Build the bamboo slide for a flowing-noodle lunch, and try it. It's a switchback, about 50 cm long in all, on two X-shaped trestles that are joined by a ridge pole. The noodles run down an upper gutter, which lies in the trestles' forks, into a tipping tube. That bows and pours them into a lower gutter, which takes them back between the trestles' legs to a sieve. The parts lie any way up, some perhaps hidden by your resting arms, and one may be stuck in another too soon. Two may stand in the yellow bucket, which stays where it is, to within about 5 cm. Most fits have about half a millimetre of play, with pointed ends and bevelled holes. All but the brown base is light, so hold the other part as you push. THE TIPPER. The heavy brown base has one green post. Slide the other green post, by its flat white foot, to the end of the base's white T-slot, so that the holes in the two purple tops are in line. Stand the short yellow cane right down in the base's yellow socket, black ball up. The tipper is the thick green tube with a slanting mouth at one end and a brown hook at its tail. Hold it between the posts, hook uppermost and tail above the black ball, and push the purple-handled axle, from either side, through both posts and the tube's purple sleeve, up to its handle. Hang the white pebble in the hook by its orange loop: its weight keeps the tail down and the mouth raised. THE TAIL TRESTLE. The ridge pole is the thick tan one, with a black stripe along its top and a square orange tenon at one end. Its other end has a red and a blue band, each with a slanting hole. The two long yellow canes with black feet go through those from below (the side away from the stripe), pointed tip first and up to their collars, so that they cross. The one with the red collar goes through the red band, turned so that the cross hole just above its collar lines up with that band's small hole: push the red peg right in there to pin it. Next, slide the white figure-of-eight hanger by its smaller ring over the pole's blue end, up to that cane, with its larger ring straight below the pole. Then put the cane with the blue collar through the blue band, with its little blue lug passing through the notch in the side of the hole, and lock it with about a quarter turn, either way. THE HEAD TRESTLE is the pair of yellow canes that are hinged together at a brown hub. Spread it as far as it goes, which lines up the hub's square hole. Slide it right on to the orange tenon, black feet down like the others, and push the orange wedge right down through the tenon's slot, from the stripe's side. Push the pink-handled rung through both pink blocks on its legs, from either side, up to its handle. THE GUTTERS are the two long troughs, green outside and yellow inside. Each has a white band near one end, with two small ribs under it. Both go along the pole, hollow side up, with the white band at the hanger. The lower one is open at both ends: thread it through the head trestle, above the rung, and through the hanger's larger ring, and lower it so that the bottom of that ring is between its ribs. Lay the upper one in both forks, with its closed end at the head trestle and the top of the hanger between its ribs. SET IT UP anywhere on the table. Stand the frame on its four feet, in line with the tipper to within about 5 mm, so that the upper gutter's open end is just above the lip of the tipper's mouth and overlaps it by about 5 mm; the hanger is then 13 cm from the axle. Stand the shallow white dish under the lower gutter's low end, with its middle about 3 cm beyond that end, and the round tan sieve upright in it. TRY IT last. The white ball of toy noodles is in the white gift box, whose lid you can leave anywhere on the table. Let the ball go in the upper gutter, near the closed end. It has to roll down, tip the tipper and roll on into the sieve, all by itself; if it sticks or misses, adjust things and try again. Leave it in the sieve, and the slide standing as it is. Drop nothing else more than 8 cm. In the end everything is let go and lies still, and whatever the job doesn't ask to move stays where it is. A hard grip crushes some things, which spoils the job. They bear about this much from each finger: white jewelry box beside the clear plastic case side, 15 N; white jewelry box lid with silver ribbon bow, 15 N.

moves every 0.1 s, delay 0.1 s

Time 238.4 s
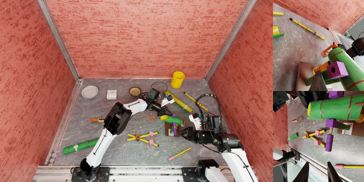C551 R559679321436567538573568505025 L561699360588531463484446417000

R507521496503511494488
R508524504503513496488
R506522504507511497494
R505515506508510498500
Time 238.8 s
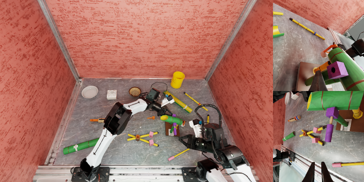C551 R559683315440567544577564508009 L561699360588531463484446417000

R506509510507510499500
R505508512507510501491
R504509512508510502491
R502510511509509503500
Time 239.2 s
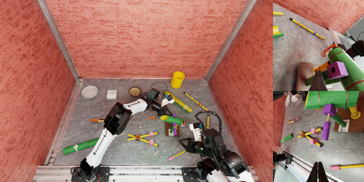C551 R559686314442564550577563509000 L561699360588531463484446417000

R502509511510509504500
R503505513508510503500
R504502514505509502500
R504499514503508501500
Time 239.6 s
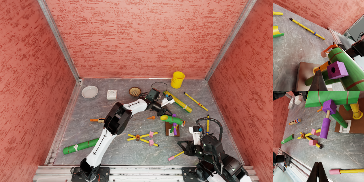C551 R558689314440559554575564513000 L561699360588531463484446417000

R504499513503507501500
R503500511502507501500
R503501511502506501500
R502501509502505500500
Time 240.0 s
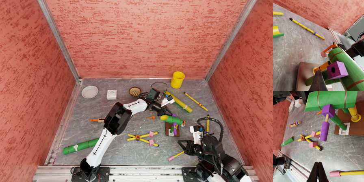C551 R558689315442558557575565511000 L561699360588531463484446417000

R501501505
R500500503
hold
hold
